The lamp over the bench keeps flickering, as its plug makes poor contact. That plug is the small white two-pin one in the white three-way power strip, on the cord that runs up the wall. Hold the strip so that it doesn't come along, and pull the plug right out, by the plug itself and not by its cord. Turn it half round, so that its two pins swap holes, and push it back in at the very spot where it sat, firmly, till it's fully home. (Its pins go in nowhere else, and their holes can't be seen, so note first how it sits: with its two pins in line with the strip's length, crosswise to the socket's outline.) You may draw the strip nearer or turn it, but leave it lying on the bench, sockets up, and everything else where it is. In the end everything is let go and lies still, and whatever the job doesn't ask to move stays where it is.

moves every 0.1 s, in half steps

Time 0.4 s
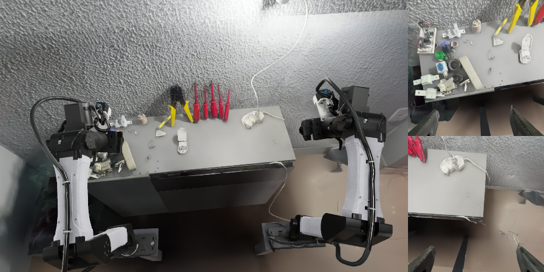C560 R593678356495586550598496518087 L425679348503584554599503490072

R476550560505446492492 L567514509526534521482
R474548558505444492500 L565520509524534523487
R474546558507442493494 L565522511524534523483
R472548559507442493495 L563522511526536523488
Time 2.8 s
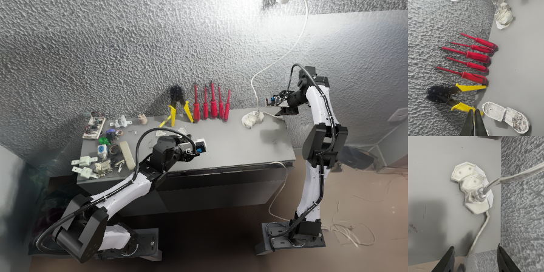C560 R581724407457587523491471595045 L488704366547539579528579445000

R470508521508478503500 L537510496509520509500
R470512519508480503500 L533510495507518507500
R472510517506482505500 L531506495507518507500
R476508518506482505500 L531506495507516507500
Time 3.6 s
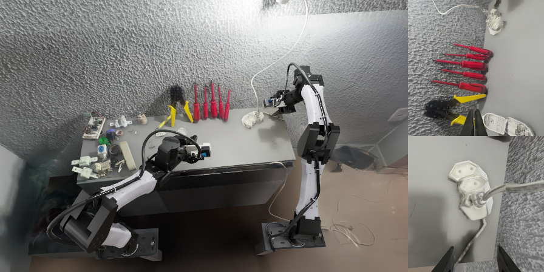C560 R579728411456588519479469593045 L493707367552538577518583447000

R479496508504494504500 L517492496504508500500
R481496506503494506500 L517492496504508500500
R481498506503496506500 L517492496502508498500
R481498506503496506500 L512492497502506498500
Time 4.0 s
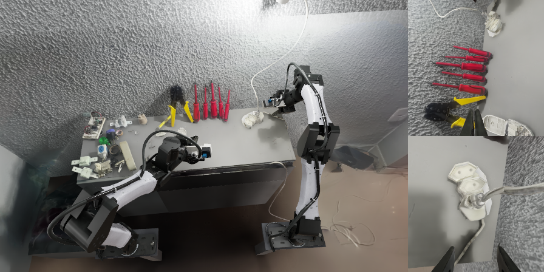C560 R579727411455587519478468592045 L494708366553538576517583447000

R484500502502496504500 L510492499
R488500503 L506492501
R494500503 L504492502
L502492504
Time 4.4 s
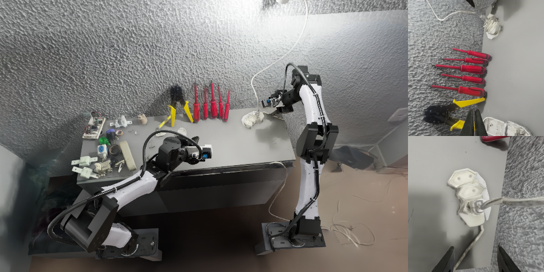C560 R577728411453586519477468592045 L495708366555538575516583447000

L502492504
L502492504
L502492504
L500494502
L500496502
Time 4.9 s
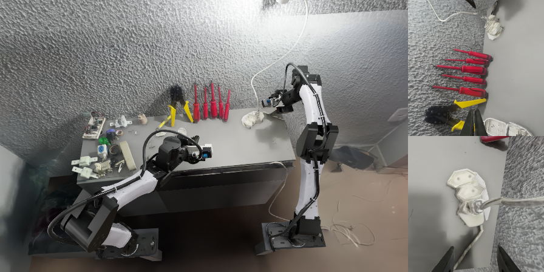C560 R577727411453586519477467592045 L495707366555537575517583447000

hold
hold
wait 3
R484514502500496498494
R466528502501492494494
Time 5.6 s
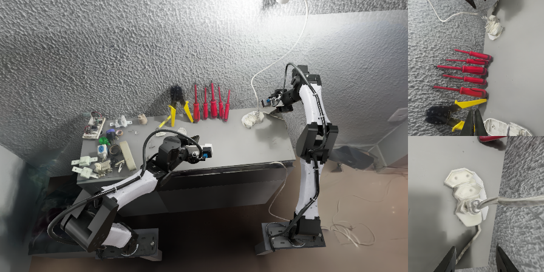C560 R576727413453586521476465591041 L495707366555537575517583447000

R468530499497492494500
R465542488493492491500
R475548487491494491500
R479548488491494489500
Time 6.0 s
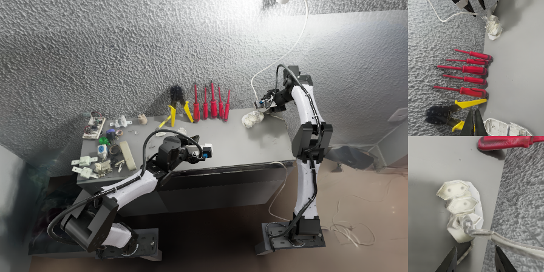C560 R569730414454586520471464589039 L495707366555537575517583447000

R485542486491496491500
R489542487491496491500
R491542487491498491500
R493542487491498491500
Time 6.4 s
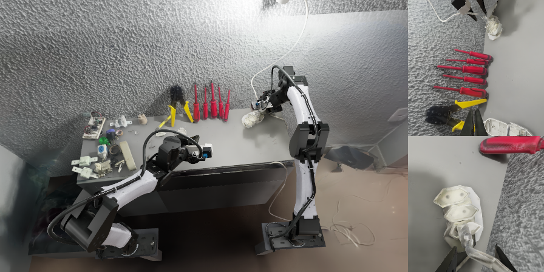C560 R566732414455587519468464588039 L495707366555537575517583447000

R491542487491498491500
R495538485491498493500
R495538485491498493495
R495540485491498493495
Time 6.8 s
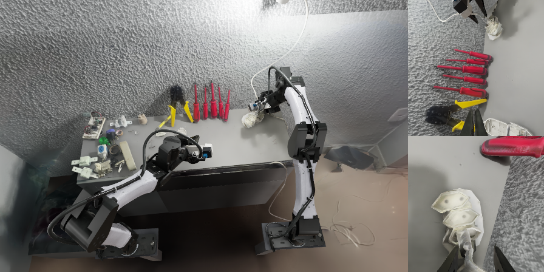C560 R565733414456588519466465587037 L495707366555537575517583447000

R495538485491498493500
R496536483490498495500
R498534484490498495500
R500532484490500495466
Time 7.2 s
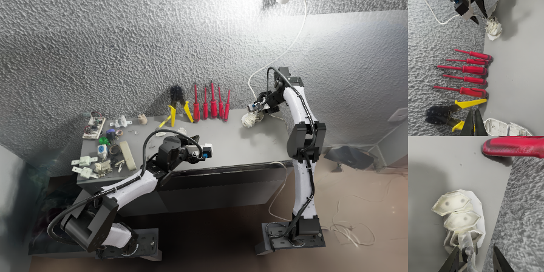C560 R564734414457588518465465587035 L495707366555537575517583447000

R502530484490500495466
R500530484490500497486
R497526486490500497486
R497524486492500497487
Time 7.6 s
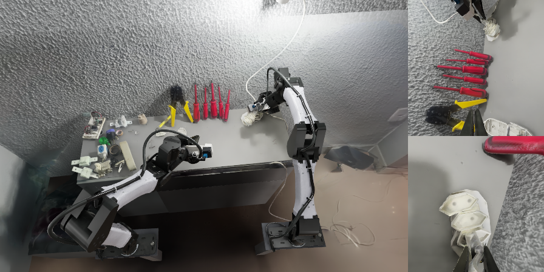C560 R564735414458589518465465587015 L495707366555537575517583447000

R497524486492500497490
R497524486492500497490
R497524486492500497490
R497524486490498497490
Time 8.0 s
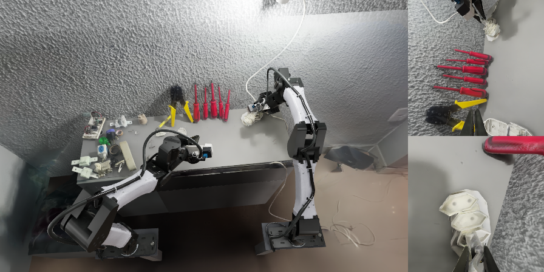C560 R564735414458589519465465587015 L495707366555537575517583447000

R497524486490498497490
R499522490492500497490
R499522490492500497490
R499522490492500497490
R499522490492500497490
R499522490492500497490
R499522490492500497490
R499522490492500497490
R499522490492500497490
R499522490492500497490
R499522490492500497490
R499508492492500497490 L527510509508510505500
R499494492492500497490 L555520516513518509500
R500488496 L561528516513522511500
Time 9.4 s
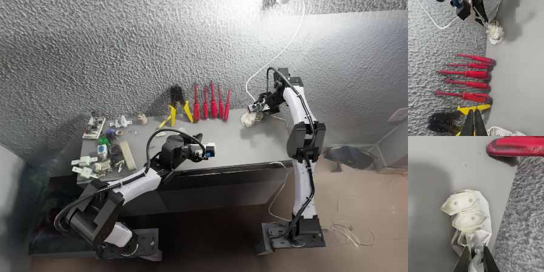C560 R564735413458589515465468588014 L500707369557534575513586450000

R502488496500502498490 L567536511514526516500
R505488490502506500490 L575530514518530516500
R506490483500506500490 L569526511517528514500
R511490471498510500490 L569532509516530516500
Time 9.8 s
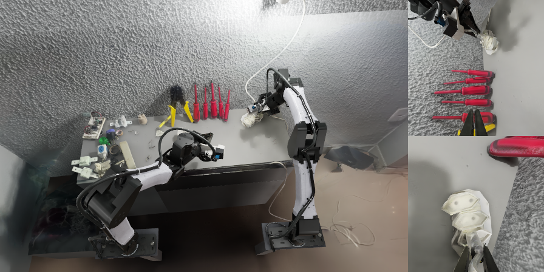C560 R564735412458589517465467588014 L510712372563533570501590456000

R514490463498514500490 L575532512519532514500
R516490461496514500490 L569528509517530514500
R521490456494518499490 L572534508516530516500
R525490450496520498490 L577532510519532514500
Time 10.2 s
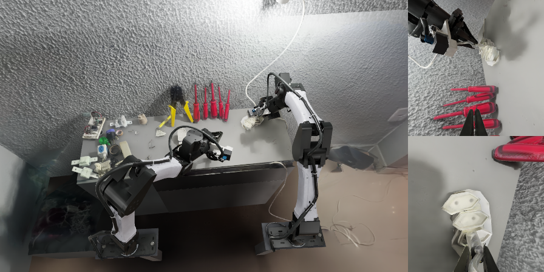C560 R564734408458589519469466589014 L519715376569532565491593464000

R527490451494520497490 L572530508517530512500
R533490449494522497490 L572536508517530514500
R537490452496526496490 L576536508519532514500
R535490453494524495490 L568532507517530514500
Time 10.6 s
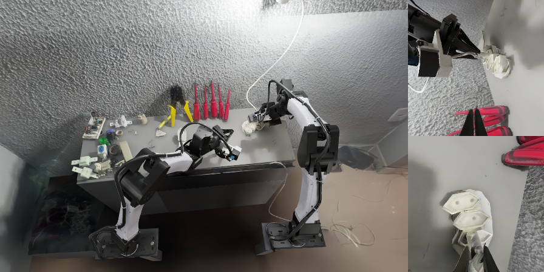C560 R565734399459588522475466591014 L533719380576530557480595476000

R537490454494526495490 L568542503516530516500
R539488454496526496490 L574542506518532516500
R539488456496526498490 L568540505515530514500
R540488460496526498490 L568546503514532516500
